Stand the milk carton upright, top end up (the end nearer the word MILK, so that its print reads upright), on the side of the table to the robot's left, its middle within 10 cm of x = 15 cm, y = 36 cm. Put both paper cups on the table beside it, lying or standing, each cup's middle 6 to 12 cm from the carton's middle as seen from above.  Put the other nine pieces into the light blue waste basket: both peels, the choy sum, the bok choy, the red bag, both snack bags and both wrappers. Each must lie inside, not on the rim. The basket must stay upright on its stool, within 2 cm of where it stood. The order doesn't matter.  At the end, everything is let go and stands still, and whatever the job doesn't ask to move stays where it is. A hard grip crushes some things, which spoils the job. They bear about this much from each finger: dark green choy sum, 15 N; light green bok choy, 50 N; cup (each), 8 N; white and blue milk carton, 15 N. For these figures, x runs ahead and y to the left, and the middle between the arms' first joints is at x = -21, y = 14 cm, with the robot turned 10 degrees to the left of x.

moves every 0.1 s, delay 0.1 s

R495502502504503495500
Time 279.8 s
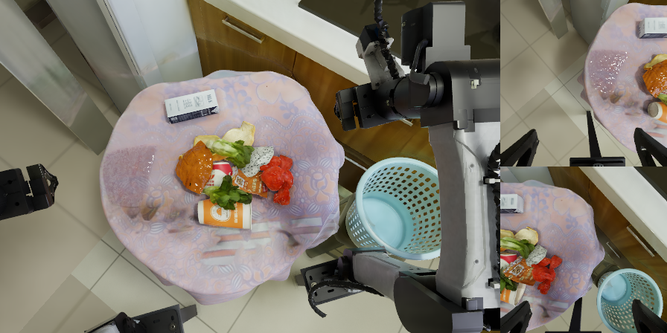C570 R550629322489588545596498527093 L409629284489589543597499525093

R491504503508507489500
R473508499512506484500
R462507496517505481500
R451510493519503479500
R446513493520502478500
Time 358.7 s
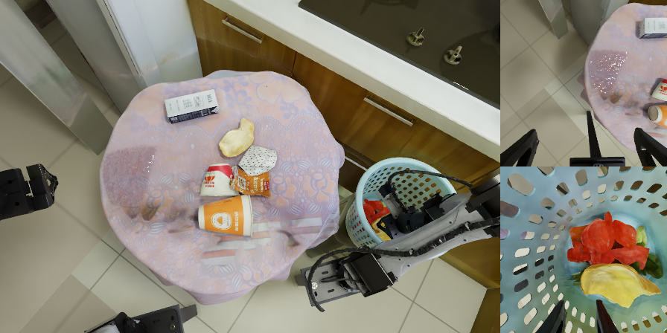C570 R599741289479596516591513540029 L409629284489589543597499525093

R492421487485516499500
R490420485483517500500
R491419485483518499500
R491418488483520497500
R488417488483522496500
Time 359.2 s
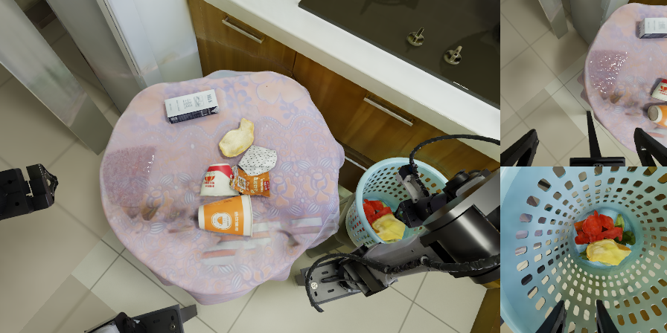C570 R599710289487599509597510524029 L409629284489589543597499525093

R479420493483525495500
R472423497484527493500
R460433505488529493500
R453441511493532493500
R446456517497532493500
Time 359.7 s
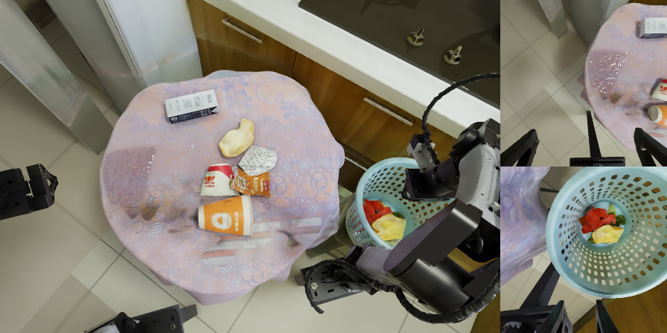C570 R590682295496600499600504501029 L409629284489589543597499525093

R443466524501532492500
R439477525502530493500
R438483526503529493500
R438487527503528493500
R437491530503527494500
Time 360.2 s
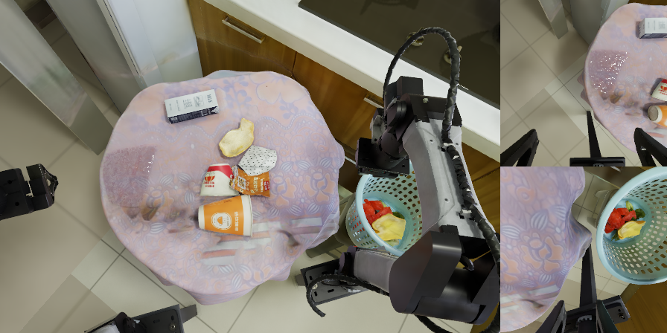C570 R562673305500600497598500481029 L409629284489589543597499525093

R438493531503526494500
R438492532504526494500
R438491532505525494500
R437491531505524493500
R437493530504523493500
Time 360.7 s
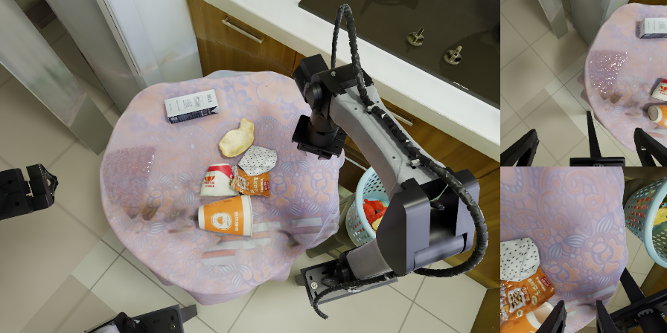C570 R532673316503600494593495463030 L409629284489589543597499525093

R438495530504522493500
R439500529503522494513
R440505527502522494513
R446510524501520495537
R453513521500518496530
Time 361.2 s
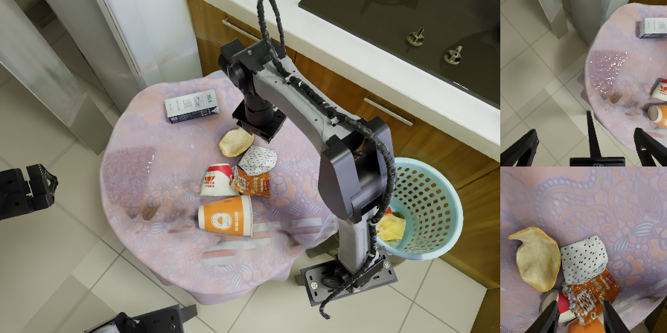C570 R503676329506600492583490446049 L409629284489589543597499525093

R466511516501514497530
R476507515502510498515
R488500508502507498508
R496495505503505498500
R501493502502503498500
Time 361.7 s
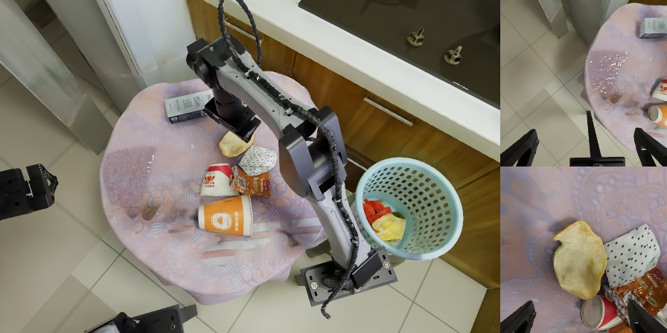C570 R490683335507599490576489436086 L409629284489589543597499525093

R502493501503502498500
R501493502503502499500
R501494503503502499500
R501494503503501499500
R501494503503500499500
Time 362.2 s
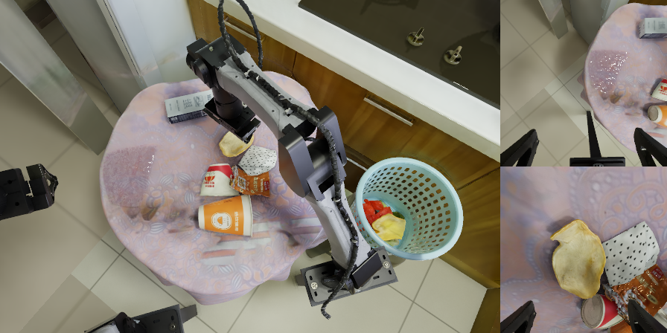C570 R490683335507599490575488435086 L409629284489589543597499525093

R501494502503500499500
R501496502
R501496501
R501496501
R501496501
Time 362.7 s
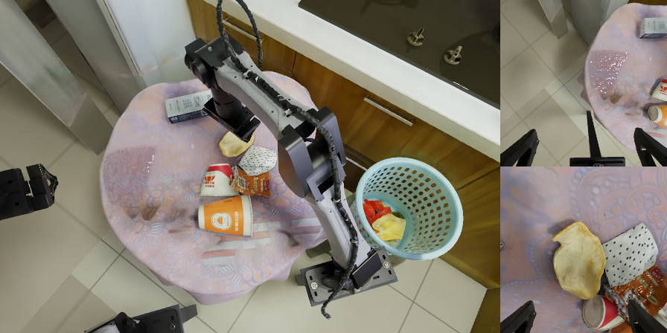C570 R490683335508599492574488434086 L409629284489589543597499525093

R500496501
R500496500
R500496500
R500496500
R500497500
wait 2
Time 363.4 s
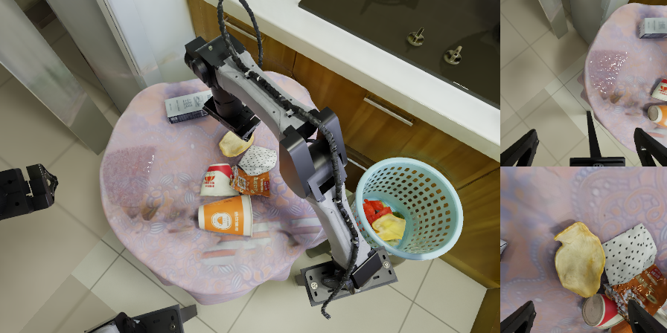C570 R490681335508599493574489434086 L409629284489589543597499525093

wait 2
R497512504501500501500
R493523508503500503500
R495537507503500503500
R497544505502500502500
R498538504
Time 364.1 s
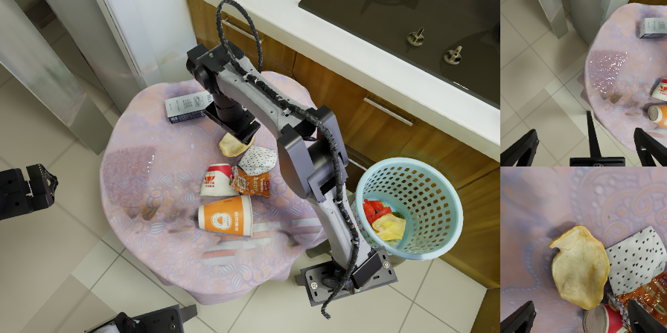C570 R490688335508599492574489434086 L409629284489589543597499525093

R498530504502500502500
R499523502
R500519500501500501500
R500514500500500500495
R499508502501500501495
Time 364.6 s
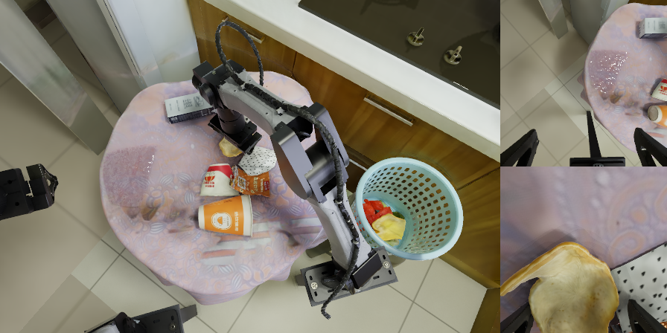C570 R491699333509599492574488434085 L409629284489589543597499525093

R499506503501500501493
R500505502500500500493
R501505501500500500493
R501505500500500500493
R501505500499500500493
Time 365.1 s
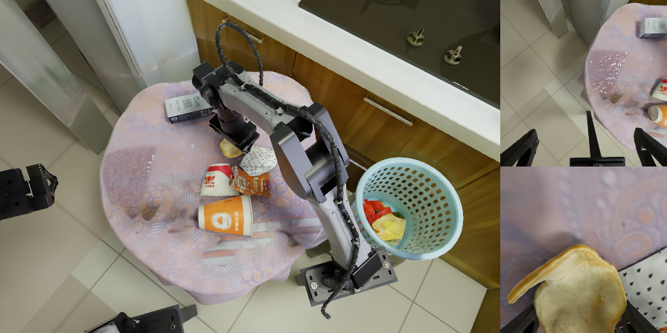C570 R491699334508599493574489434074 L409629284489589543597499525093

R501505499499500500493
R500504499499499500493
R500504499499499500493
R500504499499500500495
R500504499499500500506
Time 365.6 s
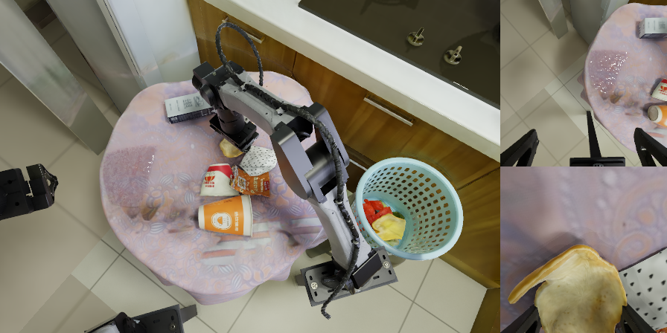C570 R491699334508599493574490434070 L409629284489589543597499525093

R502497496498499499500
R505490493497500498500
R506478492496500497500
R507467490495500496500
R506453492496500497500
R504445495
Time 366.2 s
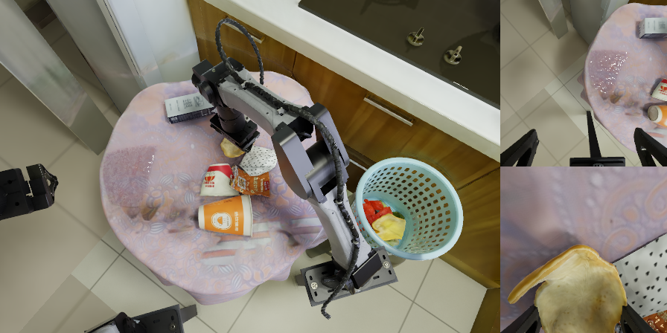C570 R492695333510599491574487434070 L409629284489589543597499525093

R501450499500500500500
R499456501501500501500
R501472499
R502484497
R504493495
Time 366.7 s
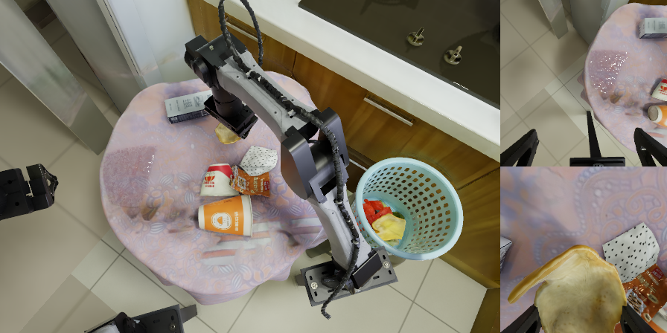C570 R490680335507600494575491434070 L409629284489589543597499525093

R503496496
R502496497
R501496498
R501497498
R500498499
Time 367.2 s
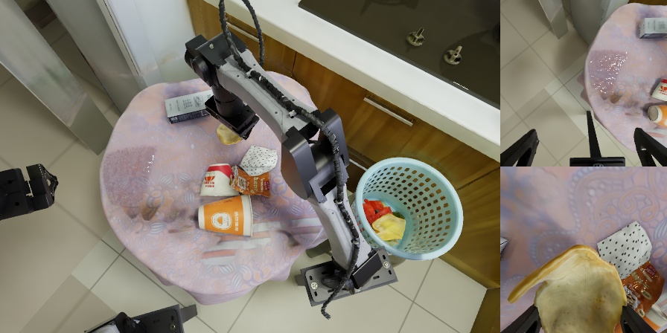C570 R491679334508599493575489434070 L409629284489589543597499525093

hold
hold
R500502500
R500502500
hold
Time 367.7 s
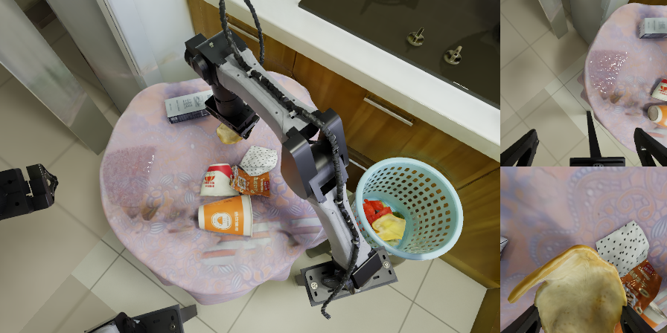C570 R491678334508599492574489434070 L409629284489589543597499525093

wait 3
R506501502503499503500
R513501503506499505500
R532497496508499507500
R545484495511500510500
R557476491513500512500
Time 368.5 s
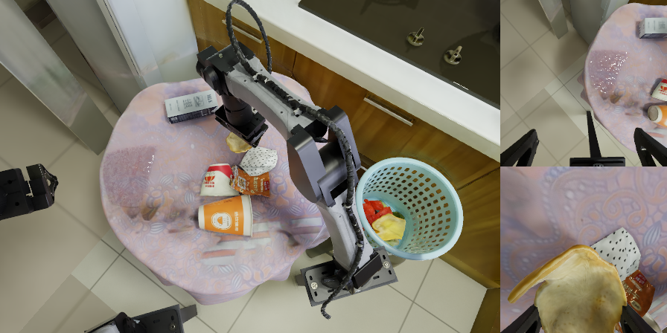C570 R499684330510599489575485435070 L409629284489589543597499525093

R562477490514499511500
R565484485512498510500
R566489483510497509500
R566491481510496508500
R566491479509495508500
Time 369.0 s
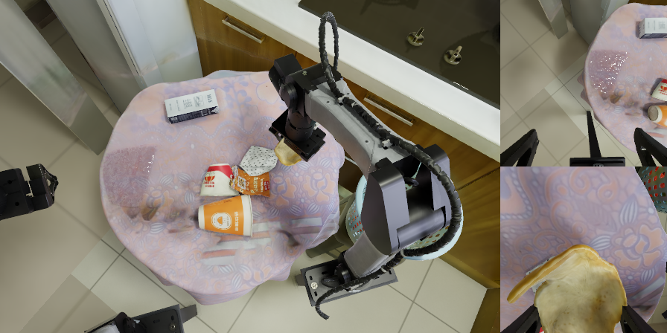C570 R528679320500600497572497431070 L409629284489589543597499525093

R565492479510494508500
R564492480511493508500
R564494480511492507500
R563495481512491507500
R565500483513492506500
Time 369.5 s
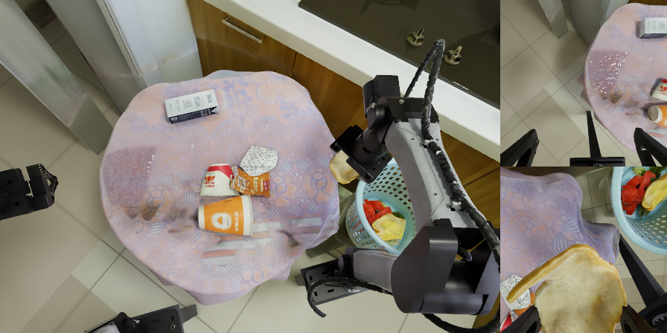C570 R558676310492600504569509428070 L409629284489589543597499525093

R565506484514492505500
R567520487514494502500
R568530492515495499500
R560547498513495497500
R553557503512496495500
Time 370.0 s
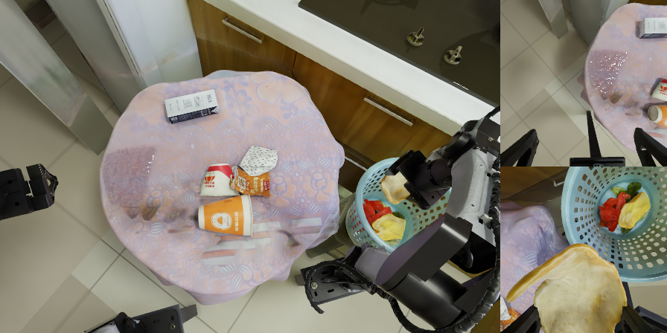C570 R587684299486598514562520424070 L409629284489589543597499525093

R540566508511496494500
R532569513511498492500
R524571515511498492500
R520571517511498491500
R517571517510499492500
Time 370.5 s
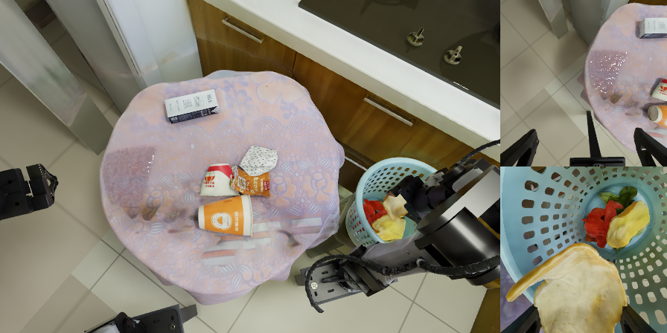C570 R596713296484597515562522425070 L409629284489589543597499525093

R515572515510499492500
R511565513509500494500
R509559510508500495500
R508544510507500496500
R507535509506500496500
